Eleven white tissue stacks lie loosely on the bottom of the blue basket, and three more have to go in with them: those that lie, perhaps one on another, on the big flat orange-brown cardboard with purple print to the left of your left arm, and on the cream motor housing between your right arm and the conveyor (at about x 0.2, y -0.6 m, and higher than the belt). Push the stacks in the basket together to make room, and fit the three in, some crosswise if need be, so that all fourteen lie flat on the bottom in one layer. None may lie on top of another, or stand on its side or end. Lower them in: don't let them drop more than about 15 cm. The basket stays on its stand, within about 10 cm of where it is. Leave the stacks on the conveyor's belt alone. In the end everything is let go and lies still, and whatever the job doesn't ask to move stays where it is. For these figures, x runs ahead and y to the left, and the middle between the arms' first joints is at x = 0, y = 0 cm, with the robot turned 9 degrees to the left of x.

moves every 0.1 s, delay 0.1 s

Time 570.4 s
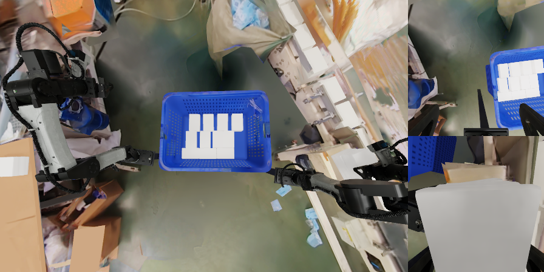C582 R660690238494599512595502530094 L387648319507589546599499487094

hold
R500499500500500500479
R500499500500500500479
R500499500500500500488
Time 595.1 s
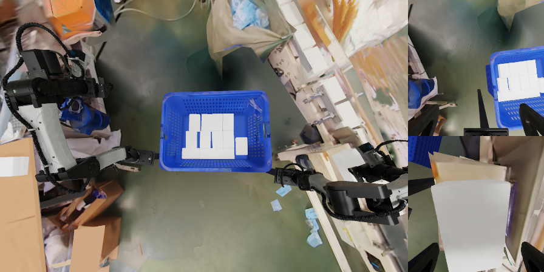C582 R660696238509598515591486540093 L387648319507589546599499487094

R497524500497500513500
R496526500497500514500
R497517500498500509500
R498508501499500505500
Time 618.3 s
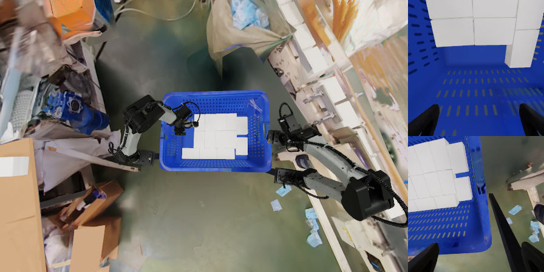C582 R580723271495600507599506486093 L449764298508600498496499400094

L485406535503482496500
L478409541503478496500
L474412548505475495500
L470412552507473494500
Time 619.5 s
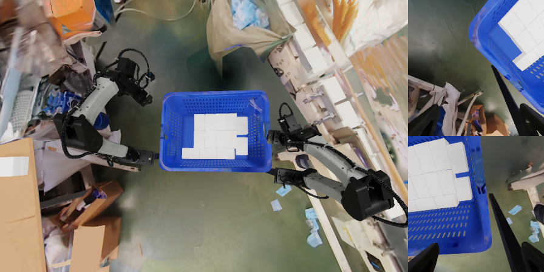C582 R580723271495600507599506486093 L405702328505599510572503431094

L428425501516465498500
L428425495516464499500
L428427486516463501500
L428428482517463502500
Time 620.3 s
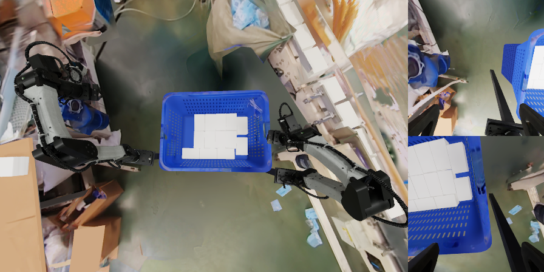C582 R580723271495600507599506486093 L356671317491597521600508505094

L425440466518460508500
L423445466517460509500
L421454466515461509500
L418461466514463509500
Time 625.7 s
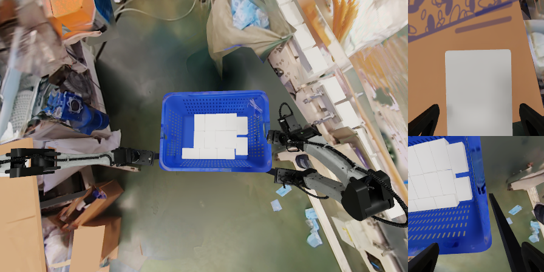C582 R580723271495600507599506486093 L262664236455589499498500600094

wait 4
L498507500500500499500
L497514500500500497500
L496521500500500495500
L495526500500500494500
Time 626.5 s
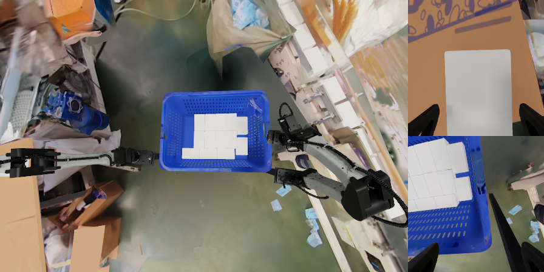C582 R580723271495600507599506486093 L262665236456590499498500600094

L496520500500500496500
L498509500
hold
hold
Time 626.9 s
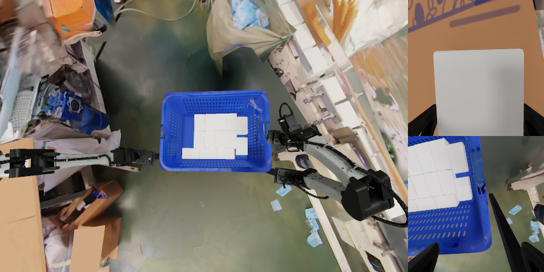C582 R580723271495600507599506486093 L260671236460592500498500600094

hold
hold
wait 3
L499497500
L499496500
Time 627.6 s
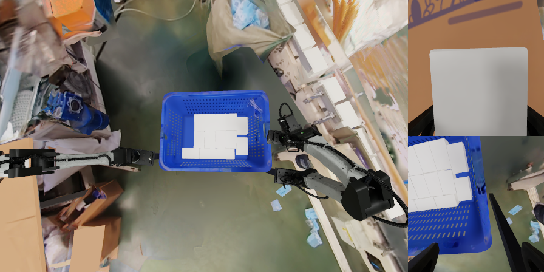C582 R580723271495600507599506486093 L261672236461592500498500600094

L500496500
L500495500
L500495500
L501496500
L501496500
L501496500
L501496500
L501496500
L501496500
L501496500
L501496500
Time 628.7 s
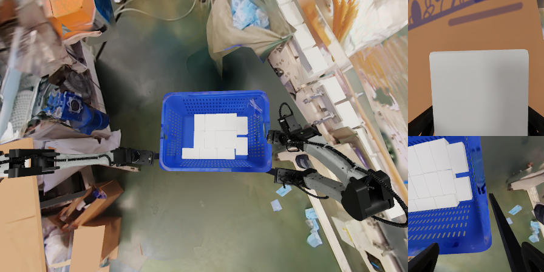C582 R580723271495600507599506486093 L260672235461592500498500600094

L501497500
hold
hold
hold
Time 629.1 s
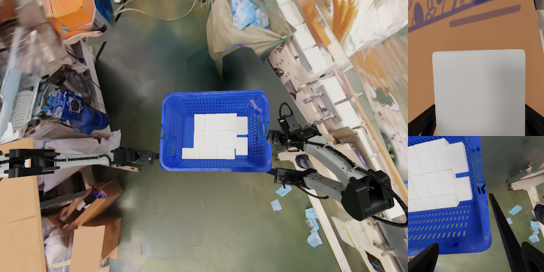C582 R580723271495600507599506486093 L260671236460592500498500600094

hold
L500501500500500499479
L500501500500499499479
L500500500500499499488
L500501499500499499490
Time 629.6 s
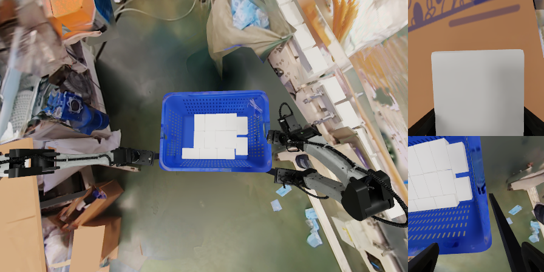C582 R580723271495600507599506486093 L261671236460592500498499600083

L499502499500499499490
L499507499500499499490
L503491500500499502490
L506474500499499506490
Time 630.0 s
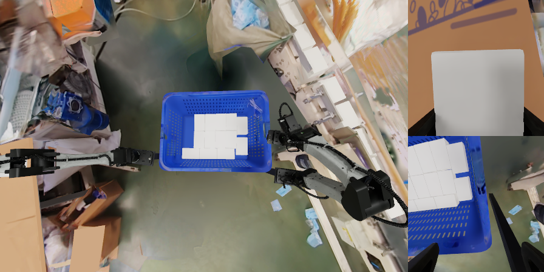C582 R580723271495600507599506486093 L261669236459591500498500600083

L514453508499501511490
L521433516499502515490
L532431539500506514490
L537440561502509511490
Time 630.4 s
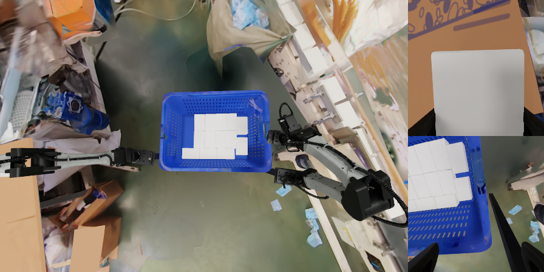C582 R580723271495600507599506486093 L264661237454589499499500600083

L544464577503512503490
L545483581504513498490
L552496575504512494490
L558499568504511494490
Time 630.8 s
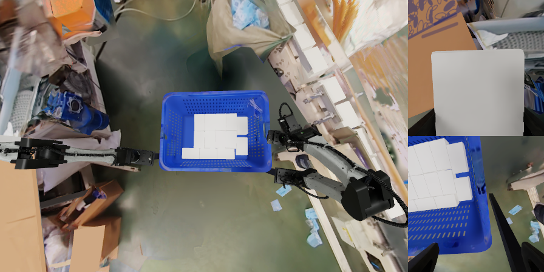C582 R580723271495600507599506486093 L277648263450586509516499599083

L566496561503511495490
L571492557503511496490
L574494552503512496490
L577501548502512495490
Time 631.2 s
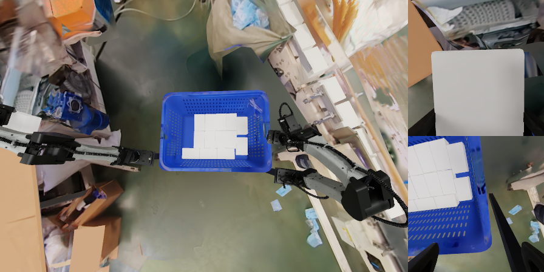C582 R580723271495600507599506486093 L297648285459589519533495594083

L578511543501513494490
L579516541500514494490
L576521538499514495490
L573524538499514497490
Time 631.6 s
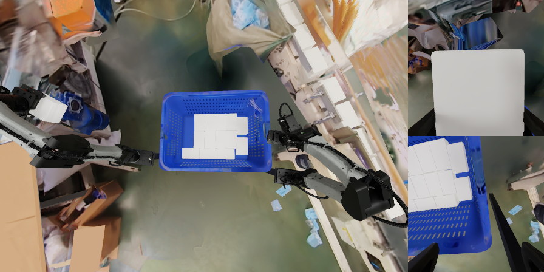C582 R580723271495600507599506486093 L324652302470592526551493586083

L569529538499514499490
L565533540500514500490
L561536541501514501490
L559538542502513502490
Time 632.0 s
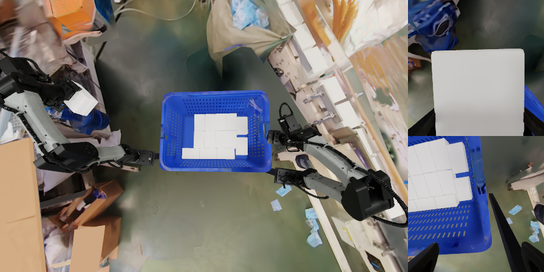C582 R580723271495600507599506486093 L350663315482595525569494572083

L559539540502513503490
L560540539503512504490
L561544536503512504490
L562550534503511504490
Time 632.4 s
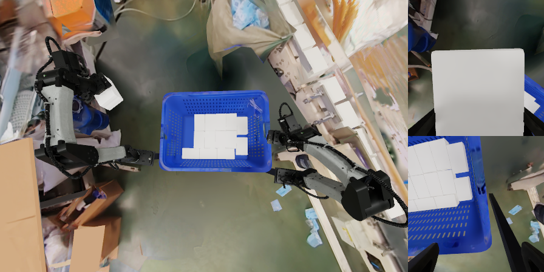C582 R580723271495600507599506486093 L373676326487596526583496555083

L563555528502511504490
L565555523503511504490
L566554514504511505490
L567553507506511505490
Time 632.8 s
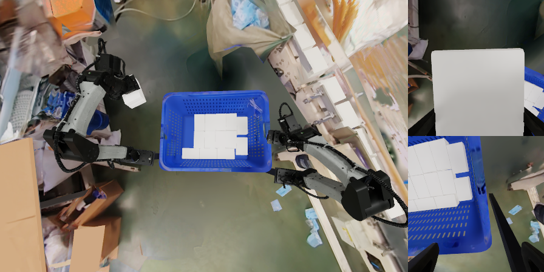C582 R580723271495600507599506486093 L397692332489596526592500538083

L566555497506511504490
L564555490506511504490
L559558482507510504490
L555561477507510503490
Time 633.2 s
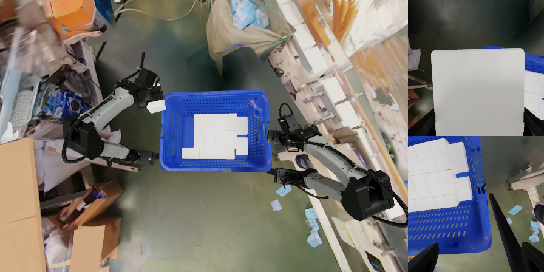C582 R580723271495600507599506486093 L420709328491595529598504520083

L546566472508509503490
L540569472508509502490
L532574473509507501490
L527577476509506499490
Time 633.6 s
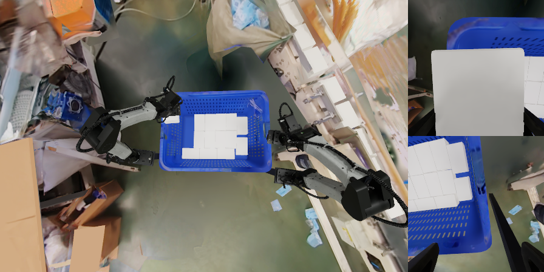C582 R580723271495600507599506486093 L437731315491594532600508503083

L519581482509504498490
L514583487509503497490
L508585495509500496490
L504585500509499496490
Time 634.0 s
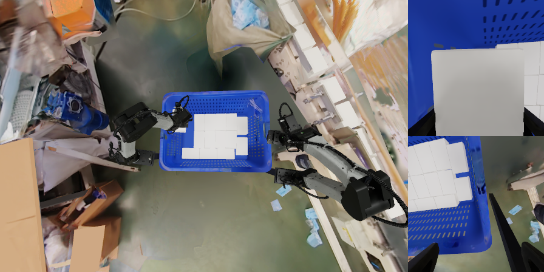C582 R580723271495600507599506486093 L442759306492594534599511494083

L503584505508498495490
L507582511509498494490
L509576512509498494490
L505571510508498495490
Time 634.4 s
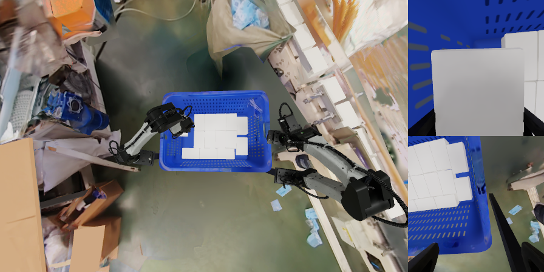C582 R580723271495600507599506486093 L441790304492593535599511494083

L501559507506498497490
L498550504505498499490
L496540503504498500490
L494535502503498501490
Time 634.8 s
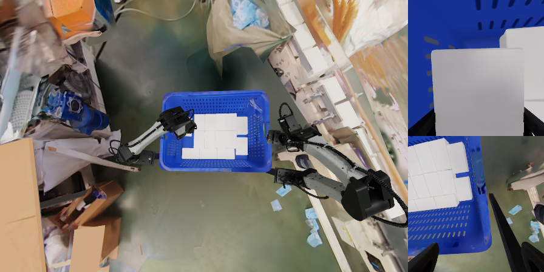C582 R580723271495600507599506486093 L444810307496592539600506494083

L491522499502498502490
L488512497501498503490
L486504496501498503490
L486503496501498503490
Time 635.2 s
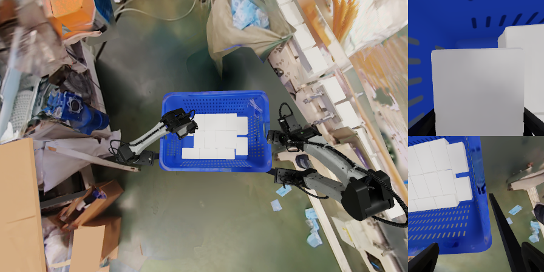C582 R580723271495600507599506486093 L446817308498592540600505494083

L486503496501499503490
L486503495501499503490
L487503495501499503490
L488503495500499503490
L492501497
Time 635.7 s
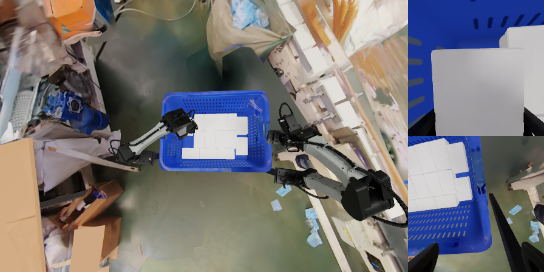C582 R580723271495600507599506486093 L445817308497591541600506495083

L495500498
L498500498
hold
hold
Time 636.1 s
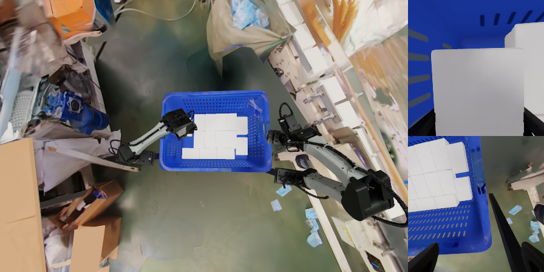C582 R580723271495600507599506486093 L443817307495591541600507496083

hold
L501511500500500499490
L502522499500500498490
L501530498
L503530499500500497490
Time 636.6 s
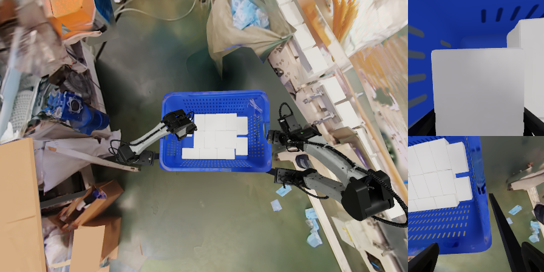C582 R580723271495600507599506486093 L443821307496591541600507496083

L501524497
L499520496
L498513496498501501514
L497508496497501502510
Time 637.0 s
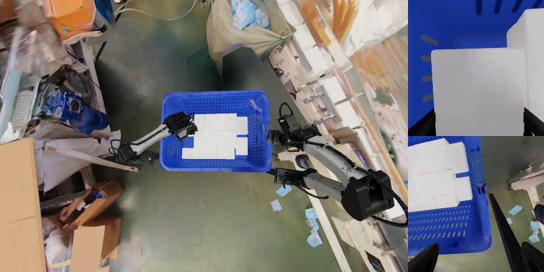C582 R580723271495600507599506486093 L444828307499590543600503496084

L496505495497501502507
L493505494497501503500
L493505494497501503500
L493505494497501503500
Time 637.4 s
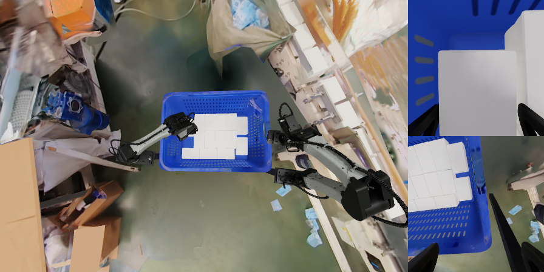C582 R580723271495600507599506486093 L445828308500590544600502497090

L495489495497501503500
L496473497497501503500
L499450499497501502500
L500432502498501503500
L503417505
L507408508
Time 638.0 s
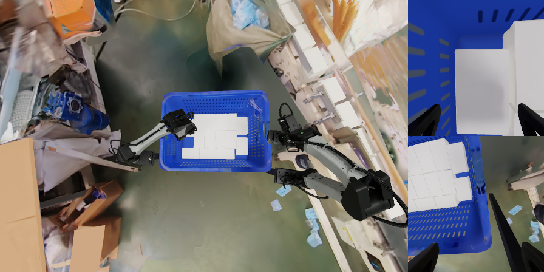C582 R580723271495600507599506486093 L443815305498592540600504497091

L510401511
L513399513503501498500
L512399512503501498500
L507401508
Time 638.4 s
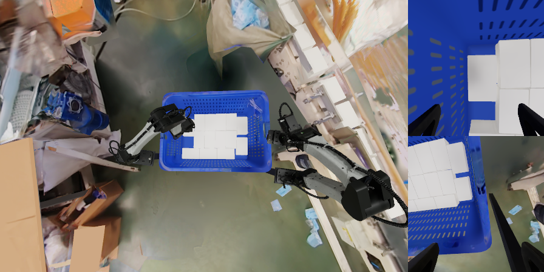C582 R580723271495600507599506486093 L444786306497592540600505497091

L500403506499500500500
L494404505497499501500
L483410505493495500500
L474416504488492499500
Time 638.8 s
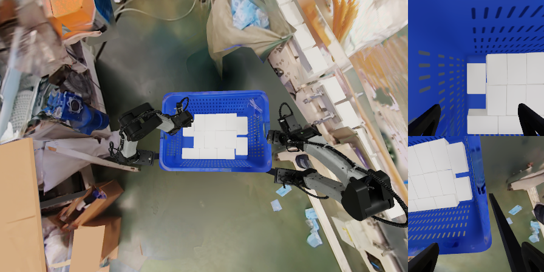C582 R580723271495600507599506486093 L446754310500590543600501499091

L459427502480486496500
L453432503475481492500
L456443501475480487500
L460453496475480483500
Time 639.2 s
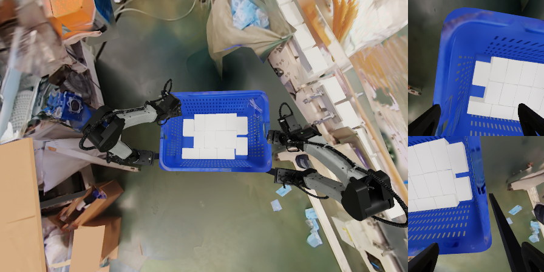C582 R580723271495600507599506486093 L433732317497595530598497519091

L479471487481489486500
L496481486488497490500
L510485489495503492500
L514484496499504493500
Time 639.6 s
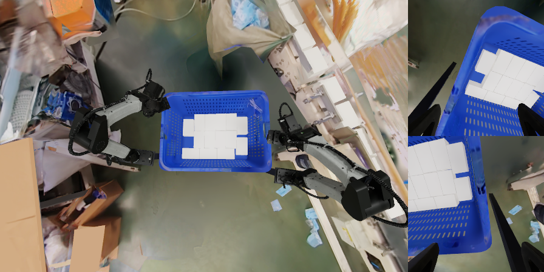C582 R580723271495600507599506486093 L421726316500599513593495537091

L514483501501503493500
L513483503502503493500
L512485504503503494500
L508489503503502496500
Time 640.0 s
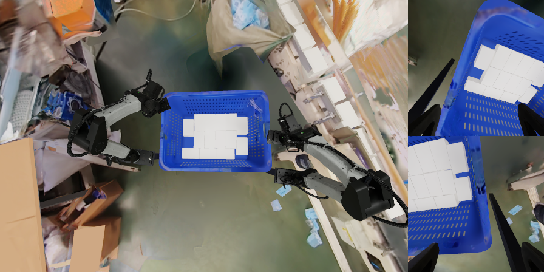C582 R580723271495600507599506486093 L423724315504599511593493536091

L504496501
hold
hold
hold
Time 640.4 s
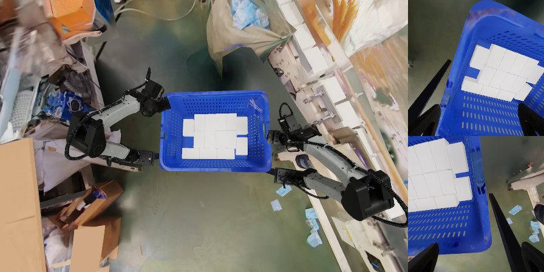C582 R580723271495600507599506486093 L425722315507599512593490534091

hold
hold
hold
hold
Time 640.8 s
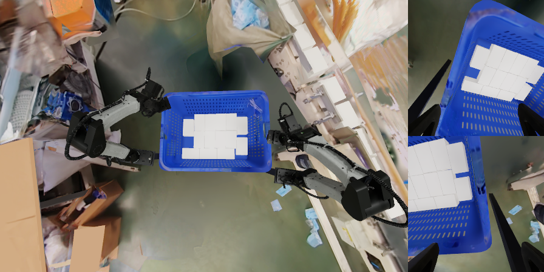C582 R580723271495600507599506486093 L425722315507599512593490534091

hold
hold
hold
hold
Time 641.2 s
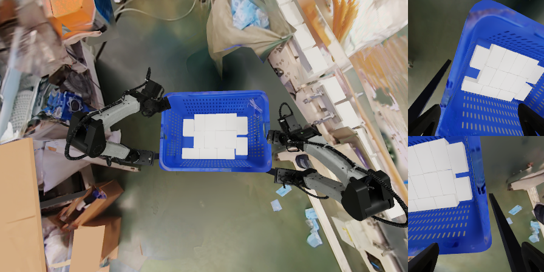C582 R580723271495600507599506486093 L425722315507599512593490534091

hold
hold
hold
hold
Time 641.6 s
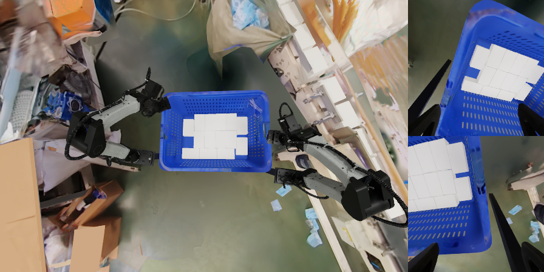C582 R580723271495600507599506486093 L425722315507599512593490534091

done
